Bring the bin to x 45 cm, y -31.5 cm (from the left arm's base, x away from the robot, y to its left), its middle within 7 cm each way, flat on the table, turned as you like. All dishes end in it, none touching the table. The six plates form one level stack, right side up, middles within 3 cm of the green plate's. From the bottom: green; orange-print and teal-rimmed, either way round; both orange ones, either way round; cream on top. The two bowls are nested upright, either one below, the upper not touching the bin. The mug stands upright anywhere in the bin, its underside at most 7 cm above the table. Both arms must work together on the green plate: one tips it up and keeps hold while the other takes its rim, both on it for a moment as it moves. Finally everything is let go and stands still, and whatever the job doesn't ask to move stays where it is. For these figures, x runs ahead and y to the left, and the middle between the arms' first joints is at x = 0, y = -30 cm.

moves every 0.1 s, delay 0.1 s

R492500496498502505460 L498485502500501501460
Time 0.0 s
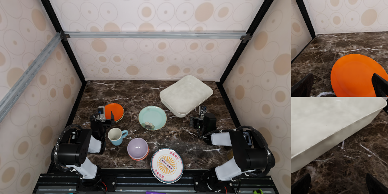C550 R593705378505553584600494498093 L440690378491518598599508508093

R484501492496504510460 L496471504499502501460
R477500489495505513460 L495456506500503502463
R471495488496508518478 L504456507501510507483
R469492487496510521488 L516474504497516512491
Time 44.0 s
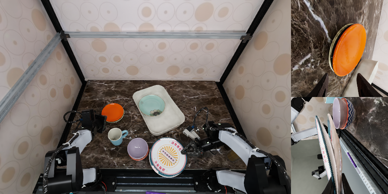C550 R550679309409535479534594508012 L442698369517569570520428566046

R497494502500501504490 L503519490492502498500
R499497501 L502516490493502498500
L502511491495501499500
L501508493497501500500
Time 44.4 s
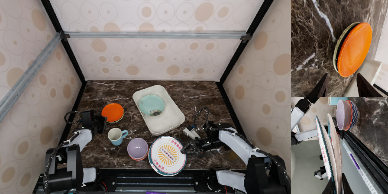C550 R549677310407532480531595507012 L443701368518572567519430569046

L502506495
L501505496
L501504496
L501504496
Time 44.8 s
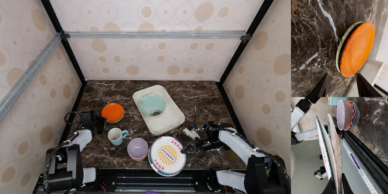C550 R549677310407531480531595508012 L443702367518572567519431570046

L501504496
L501503497
L501503497
L501503497
R495499515503506500490 L501503497
R491498530506511501490 L501502497
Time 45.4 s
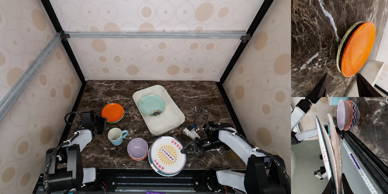C550 R549677310407531480531595507012 L443702367518573566519431570046

R489497541510514501490 L501502498
R487496547508518501490 L501502498
R486496551505521501490 L501502498
R488495546505519500490 L501502498
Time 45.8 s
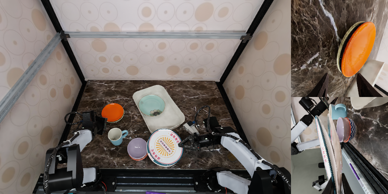C550 R547677319406532494532595506012 L443702367518573566519431570046

R489491554508521499490 L501502498
R490488561512524498490 L501502498
R492489559515524497490 L501502498
R493486560517525498490 L501504503500501500500
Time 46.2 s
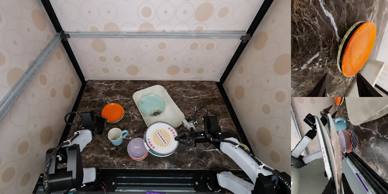C550 R543676327405531504531595495012 L443703367518573566519431570046

R494483559518525499490 L501506507502501501500
R495481558519524499490 L501506511503501501500
R496479556520524500490 L501502513505501501500
R498477551522521500490 L500497514506500501500
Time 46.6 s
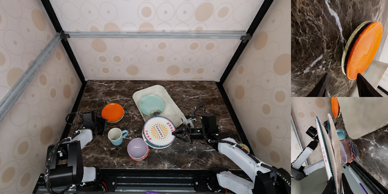C550 R541677334407534515532594487012 L443706367519574564520433572046

R500476545523518500490 L500498513506500501500
R502475540524516500490 L501501512504500501500
R502474537524514500490 L502503511503500501500
R502474536525513501490 L502503510
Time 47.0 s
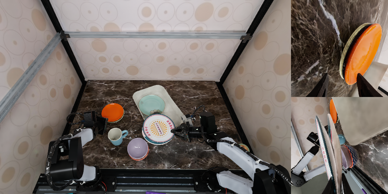C550 R540678337409536519533593483012 L443707369519573566520432570046

R501474535525513501490 L501502510503499500500
R501474535525513501490 L501502510502498500500
R501474535525512500490 L501501509
R502474535525512500490 L500499508502498500500
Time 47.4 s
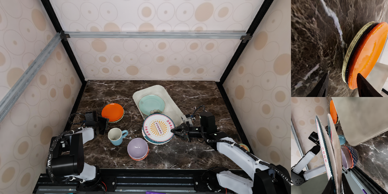C550 R540678338409535520532593482012 L444710370520574565520433571046

R502474535525512500490 L498495509503498500500
R502474535526512500490 L498494509504498501500
R502474535526512500490 L498494508504498501500
R502474535526512500490 L498494508503498501500
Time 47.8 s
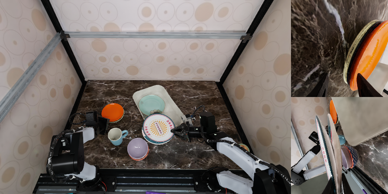C550 R540678338409535520532593482012 L444710370520574564520433571046

R502474535526512500490 L498495507503498501500
R502474535526512500490 L498496507503498500500
R502474534525512500490 L498496507503498501500
R502474531524511501490 L498496507503498501500
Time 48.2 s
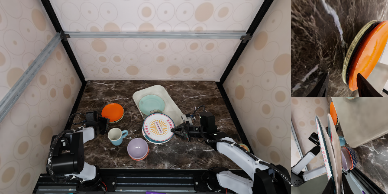C550 R540678339409536522533593484012 L444710371520574565520432571046

R501475528522510502490 L498496506502498500500
R501475526521509502490 L498496506502498500500
R501475525520508502490 L498496506502498500500
R501474525520508502490 L498496506502498500500
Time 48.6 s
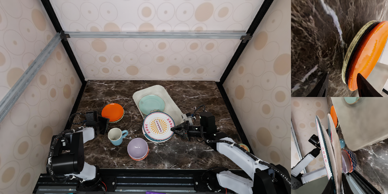C550 R540678340410536525533593485012 L444710371520573565520432570046

R501474525520508502490 L498496506502498500500
R501474525521508502490 L499496506502498500500
R501474525520508502490 L499496506502498501500
R501474525520508502490 L498496506502498501500
R501474525520508502490 L498496505
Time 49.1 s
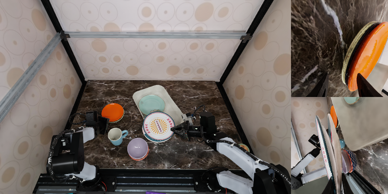C550 R540678340410536525533593485012 L444710371520573565519432571046

R502474525520508502490 L498496505
R502474525521508502490 L498496505
R501474524520507502490 L499496505
R501475523519506502490 L499496505
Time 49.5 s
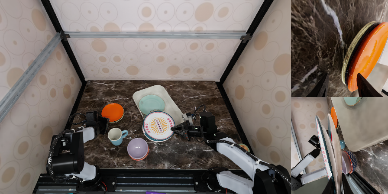C550 R540678341411536526534593486012 L444710371520573565519432571046

R501476522519506502490 L499496505
R501476522519506502490 L499497504
R501476522519506502490 L499497504
R501476522519506502490 L499497504502500500460
R501476522519506502490 L499497504502500500460
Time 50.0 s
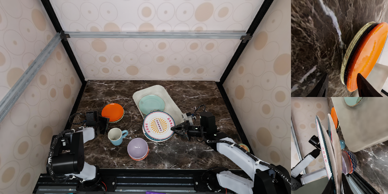C550 R540678341411536526534593486012 L444710371519573566519432570035

R500476521518506503490 L499497504502500501476
R500477518516504503490 L500501499499499501491
R499480515514503503490 L500501499499499501491
R499483512512502503490 L499501499499499500491
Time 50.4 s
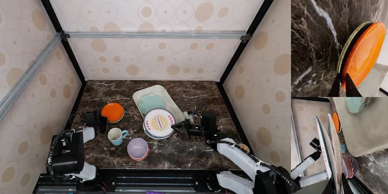C550 R541676343412535531534594491012 L444709372519571567519430569010

R499483512511502503490
R499483511511502503490
R499483511511502503490
R499483511511502503490
R498483511511502503490 L500491504502500500491
R498483511511502503490 L500481509505500500491
R499484510511501503490 L500472512507501500491
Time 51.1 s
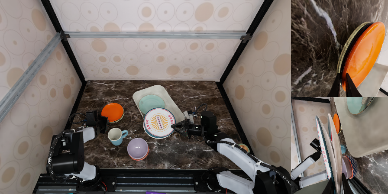C550 R541676344412535533534594492012 L444709372519572567520430569010

R498485509510501503490 L500464515509501500491
R498486508509501503490 L499449517513500501491
R498486508509501503490 L500434520517501501491
R498486508509501503490 L499436523518501502491
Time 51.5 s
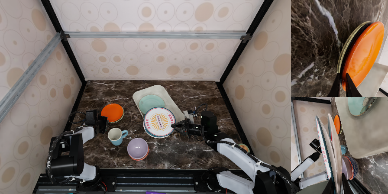C550 R541675344412534533534594493012 L444707371519574565519432571010

R498486508509501503490 L500443526518501501491
R499487508509501503490 L500454525517501501491
R499487508508501503490 L501462521515501501491
R499487508508501503490 L501463520515502501491
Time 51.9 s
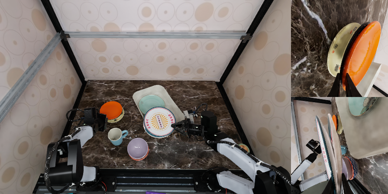C550 R541675344412534533534594493012 L443701372518572567518431570010

R499487508508501503490 L501462522516502501491
R499487508508501503490 L501461523516502501491
R499487508508501503490 L501461523516502501491
R499487507508501503490 L501460523516502501491
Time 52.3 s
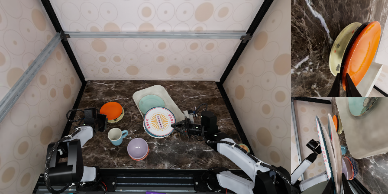C550 R541675345412534534534594493012 L443702371518573566518432571010

R499488507508501502490 L501460523517502501491
R499490506507501502490 L501460524517502501491
R499491505506501502490 L500459524517502501491
R499492505506501501490 L501459524517502501491
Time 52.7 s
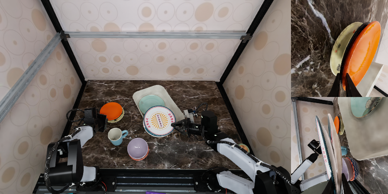C550 R541674345412532534533594495012 L444702371518573566518432571010

R499492505505500501490 L501459524517502501491
R499492505505500501490 L501459524517502501491
R499492505505500501490 L501459524517502501491
R499492505505500501490 L500459524517502501491
R499492505505500501490 L501461523517502501491
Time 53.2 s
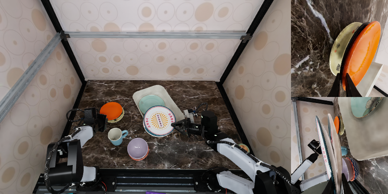C550 R541674345412532535533594495012 L443701372518573567518431570010

R499492505505500501490 L501467520515502501491
R499493504505500501490 L501475517512502501491
R500494504504500501490 L501478515511502500491
R500496503 L501478515511502500491
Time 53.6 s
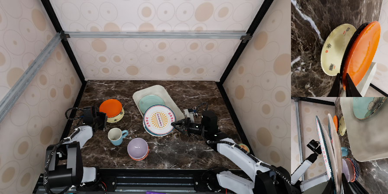C550 R541673346412531535532595498012 L443697373517570570519428567010

R500498502 L501478515511502500491
L502478515511502500491
L502478515511502500491
L501479515510502501491
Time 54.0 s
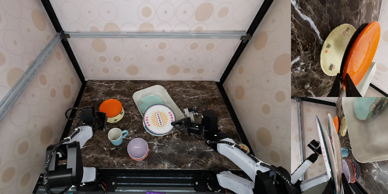C550 R540672346411530536532595499012 L443697374517569570519428567010

L501479514510502500491
L501480513510502500491
L502480513509502500491
L502481513509502501491
L501481513509502501491
L501481513509502501491
L501481513509502501491
L501481513509502501491
L501481512509502501491
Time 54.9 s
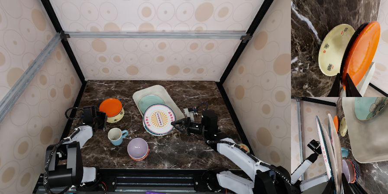C550 R540672346411530536532595500012 L443697374518569571519427566010

L501483511509502500491
L501486509507502500491
L501490506505501500491
L501492505504501501491
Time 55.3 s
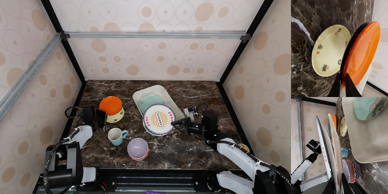C550 R540672346411530536532595500012 L444694376518566573519425563010

L500492505504501501491
L500492505504501501491
R496499515500508500490 L500492505504501501491
R493500530500516500490 L500492505504501501491
R494499533500517500490 L500492505504501501491
R495497542501523501490 L500492504504500500491
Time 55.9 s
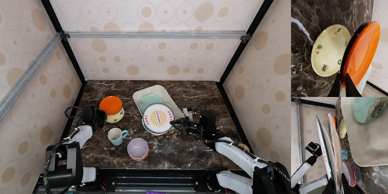C550 R539674349413531539532595497012 L444694376518565573520424562010

R497492549502527502490 L500493504503500500491
R498487544504524502490 L500495502
R498485547504526503490 L501498501
R498484551504528503490
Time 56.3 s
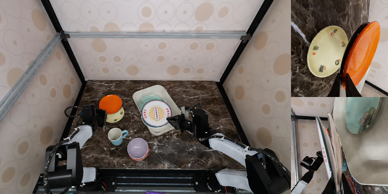C550 R536678358422536551534593487012 L443692377518564575520423560010

R495486556503531503490
R495487557502532504490
R498487557502534504490
R499486556502534504490
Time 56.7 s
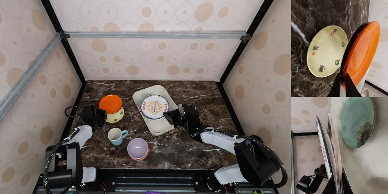C550 R532682370435541564533591475012 L444692377518563575520423560010

R500484556503535505490
R500484555503535505490
R499489551504532506490
R499495547504530506490
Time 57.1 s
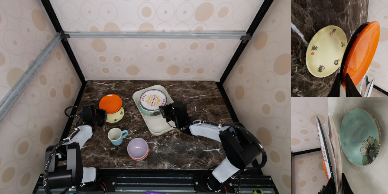C550 R528684382449544574527590466012 L444692377518563576520422560010

R504508533504524505490
R508516523505518504490
R512513513505514502490
R513507508505512501490
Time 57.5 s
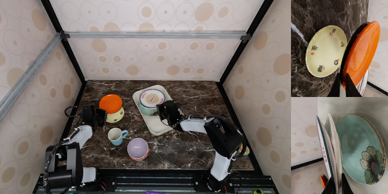C550 R525694391461547579521588458012 L444692377518563576520422560010

R514501506505511500490
R515501505505511500490
R515504504505511499490
R516509503504511498490
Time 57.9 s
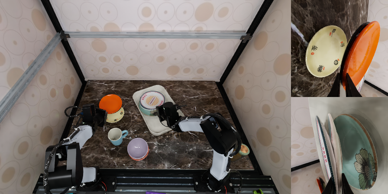C550 R525698392461548579520588456012 L444692377518563576520422560010

R517514501502510497490
R518519500500510496490
R519523498499510495490
R520528496497510494490
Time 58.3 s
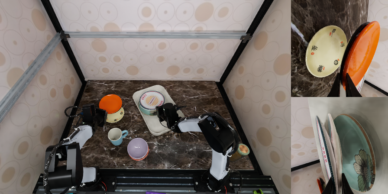C550 R524699392461546580519589458012 L444692377518563576520422560010

R522533494496510492490
R524538491494510491490
R526545488486510486520
R527550485478509482520
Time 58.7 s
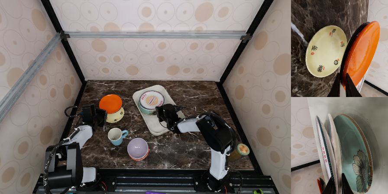C550 R524700393460544581518590460013 L444692377518563576520422560010

R529555482470509478516
R530555480467509476500
R531551479467508476500
R532553476466507476500
